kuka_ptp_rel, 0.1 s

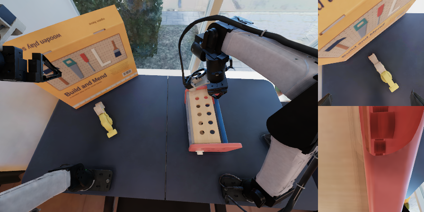R joints 25 124 114 -93 18 -61, 355 -198 137, -6 -36 -93, 100 -3 -5, 54. L joints 13 76 98 -84 7 12, 272 354 322, 48 -1 -87, -1 -100 1, 92. Camera 72 17 559, 44 4 -90, 5 -100 -2

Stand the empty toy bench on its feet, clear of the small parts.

R: PTP_REL {A1 -0.01, A2 0.09, A3 0.05, A4 -0.14, A5 0.00, A6 -0.20}
R: GRIP(55.2)
